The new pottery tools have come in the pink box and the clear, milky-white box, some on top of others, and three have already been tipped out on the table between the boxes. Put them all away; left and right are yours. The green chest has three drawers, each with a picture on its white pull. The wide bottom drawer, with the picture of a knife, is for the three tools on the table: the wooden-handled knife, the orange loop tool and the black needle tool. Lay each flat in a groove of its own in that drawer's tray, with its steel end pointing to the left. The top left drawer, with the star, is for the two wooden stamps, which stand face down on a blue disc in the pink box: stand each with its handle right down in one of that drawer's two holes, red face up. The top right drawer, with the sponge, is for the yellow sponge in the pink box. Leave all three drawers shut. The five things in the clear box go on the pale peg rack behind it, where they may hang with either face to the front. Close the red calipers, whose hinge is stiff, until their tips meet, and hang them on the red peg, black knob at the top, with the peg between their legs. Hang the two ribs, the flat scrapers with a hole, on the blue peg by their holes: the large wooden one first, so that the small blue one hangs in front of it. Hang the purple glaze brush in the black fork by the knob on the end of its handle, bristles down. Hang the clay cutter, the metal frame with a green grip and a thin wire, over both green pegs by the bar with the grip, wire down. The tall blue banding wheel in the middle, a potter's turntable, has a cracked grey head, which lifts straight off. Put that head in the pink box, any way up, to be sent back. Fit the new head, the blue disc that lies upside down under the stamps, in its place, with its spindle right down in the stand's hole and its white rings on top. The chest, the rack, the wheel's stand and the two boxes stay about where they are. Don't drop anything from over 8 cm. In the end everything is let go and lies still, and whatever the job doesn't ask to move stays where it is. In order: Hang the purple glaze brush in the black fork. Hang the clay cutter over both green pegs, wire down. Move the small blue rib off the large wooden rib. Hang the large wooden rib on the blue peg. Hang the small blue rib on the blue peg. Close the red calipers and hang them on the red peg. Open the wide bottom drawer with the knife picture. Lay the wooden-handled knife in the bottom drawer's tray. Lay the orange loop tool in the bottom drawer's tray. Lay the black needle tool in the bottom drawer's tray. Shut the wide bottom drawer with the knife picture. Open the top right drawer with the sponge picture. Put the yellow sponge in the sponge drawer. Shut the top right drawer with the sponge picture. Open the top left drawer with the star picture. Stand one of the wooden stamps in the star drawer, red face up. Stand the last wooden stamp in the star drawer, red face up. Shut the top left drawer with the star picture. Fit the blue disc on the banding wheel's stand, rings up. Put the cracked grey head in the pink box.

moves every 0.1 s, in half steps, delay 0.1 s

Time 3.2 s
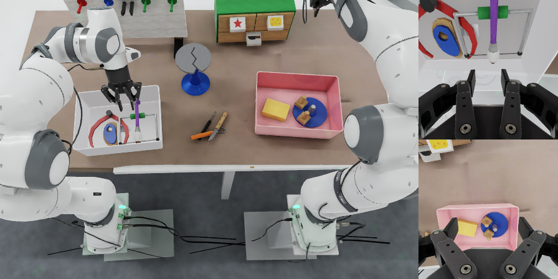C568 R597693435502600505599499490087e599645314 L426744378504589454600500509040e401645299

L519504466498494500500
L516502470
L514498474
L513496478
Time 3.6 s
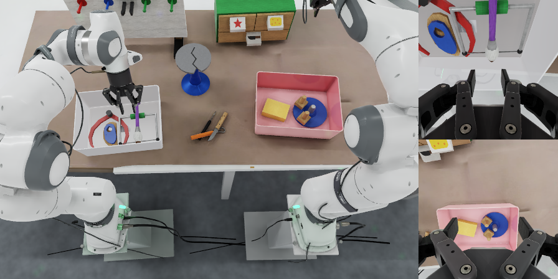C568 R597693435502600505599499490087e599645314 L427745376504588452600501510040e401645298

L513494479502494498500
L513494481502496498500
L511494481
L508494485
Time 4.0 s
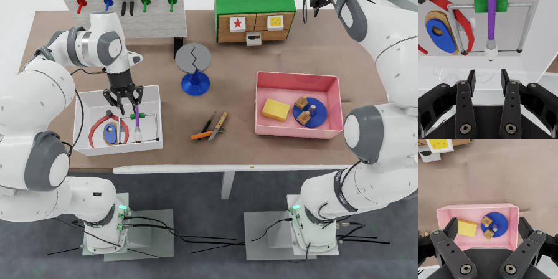C568 R597693435502600505599499490087e599645314 L427745375504588452599501510040e401645298

L504496488
L501498494
hold
L499502504
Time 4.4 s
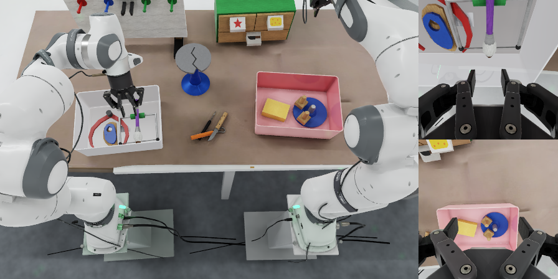C568 R597693435502600505599499490087e599645314 L428744373505588453599500511040e401645294

L501504506
L501504506
L501504506
L501504506
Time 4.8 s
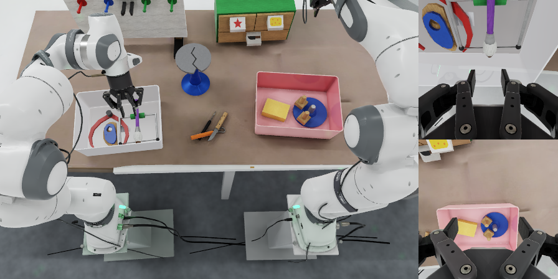C568 R597693435502600505599499490087e599645314 L428744373505588453599500512040e401645294

L501504504
L501502504
L501502504
L501502504
L501502504
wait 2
L500496502
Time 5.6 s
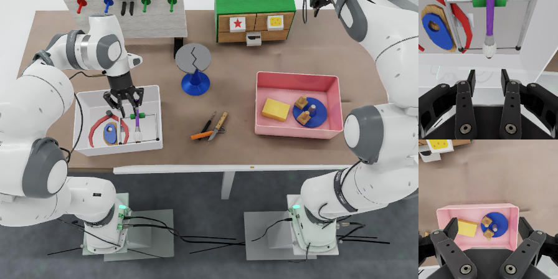C568 R597693435502600505599499490087e599645314 L428745373505588453599500512040e401645295

L500496502
L500496502
L500496502
hold
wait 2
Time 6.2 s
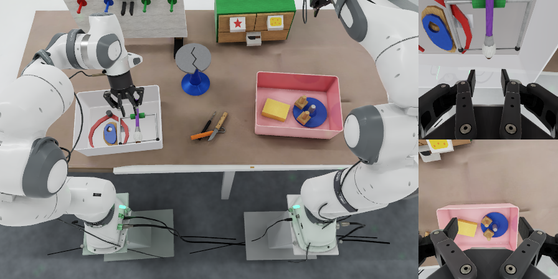C568 R597693435502600505599499490087e599645314 L428745373505588453599500512040e401645296

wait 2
L499526510
L497554522
L496578532500498500500
L495596536
L493576525
L489568519
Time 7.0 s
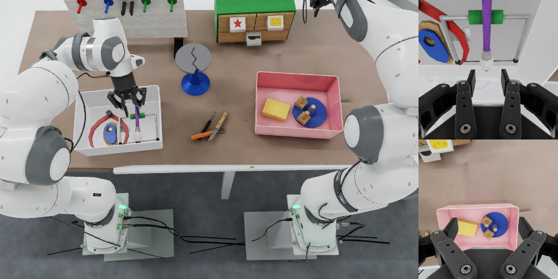C568 R597693435502600505599499490087e599645314 L429754378507588453599499513040e401645302

L488560515
L487542510
L485542506
L486542502
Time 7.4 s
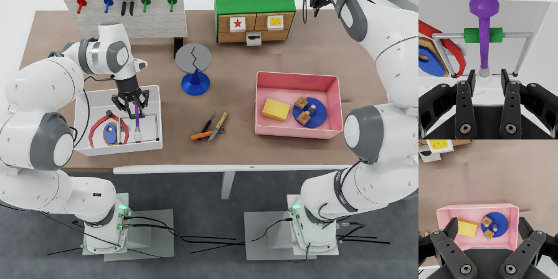C568 R597693435502600505599499490087e599645314 L430762380508587452599499514040e401646309

L484536500504504503500
L484534498504504503500
L484532498504504503500
L484530498504504503500
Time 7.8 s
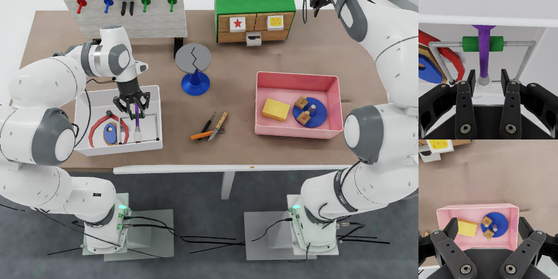C568 R597693435502600505599499490087e599645314 L430766381508587452599499514040e401646312

L484528498504504503500
L484526498504506503500
L484526498506506503500
L484522498506506503500
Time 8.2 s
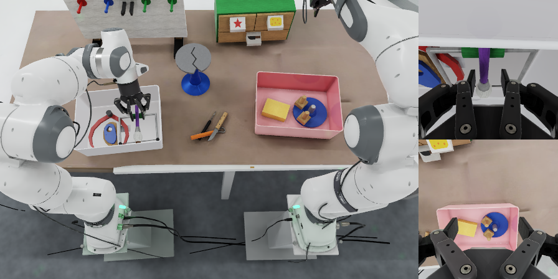C568 R597693435502600505599499490087e599645314 L430769381508587452599499515040e401646314

L484520496506506503500
L484518496504506503500
L486516496504506503500
L486514496504506503500
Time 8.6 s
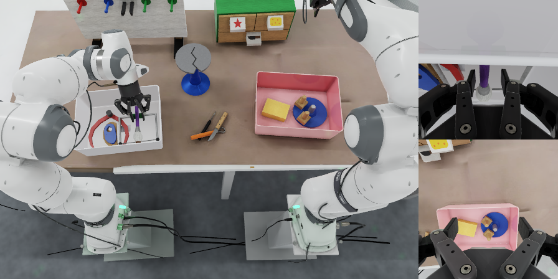C568 R597693435502600505599499490087e599645314 L430770381508587452599499515040e401647314

L486512498504506503500
L486510498506506503500
L486508498506506503460
L486508496506506503460
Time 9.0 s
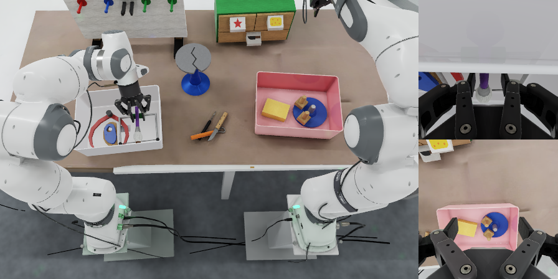C568 R597693435502600505599499490087e599645314 L430771381508587452599499515040e401647315

L486506496504506503461
L489504494504506503478
L490500497502504502487
L490500497502502502487
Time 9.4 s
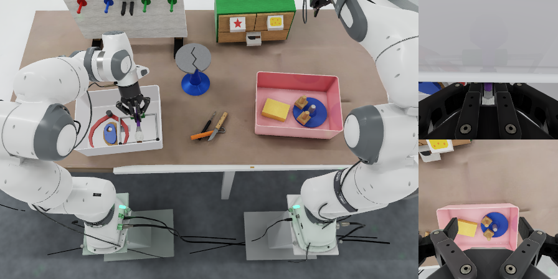C568 R597693435502600505599499490087e599645314 L429772381507588453599499513014e401647315

L490500497502502502487
L493500495
L493500495
L495500495
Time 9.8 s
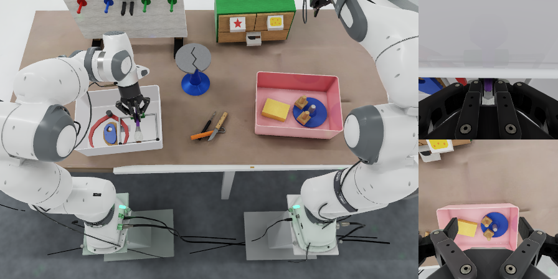C568 R597693435502600505599499490087e599645314 L428772381506588453599500512014e401647314

L496500497
hold
hold
hold
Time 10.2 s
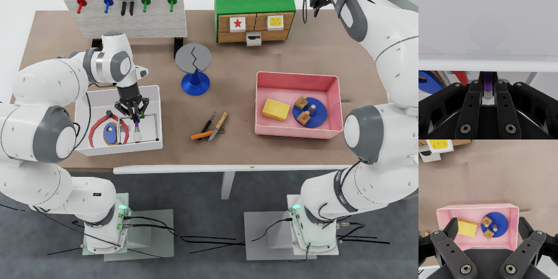C568 R597693435502600505599499490087e599645314 L427772380505588454599500512014e401646313

hold
L502452500
L502406500
L502362502502500500490
L503330510
L503330527514498502490
L503344541522496503490
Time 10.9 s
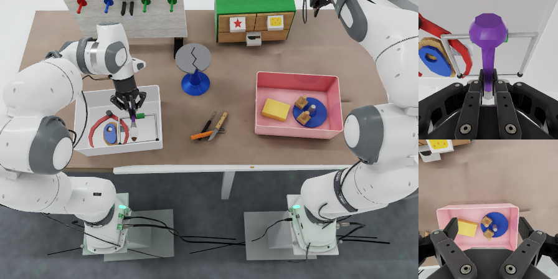C568 R597693435502600505599499490087e599645314 L427754381504589455599500511013e401645304

L500366559534496504490
L501384569540494505490
L500396579545492508490
L503406587550492507490
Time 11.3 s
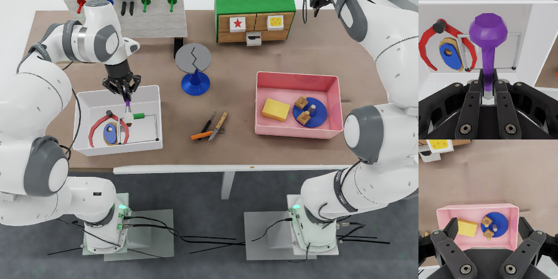C568 R597693435502600505599499490087e599645314 L426739388502596471599501510013e401645294

L504420593552492507490
L506430596552492507490
L507450568536492505490
L505464569536492505490
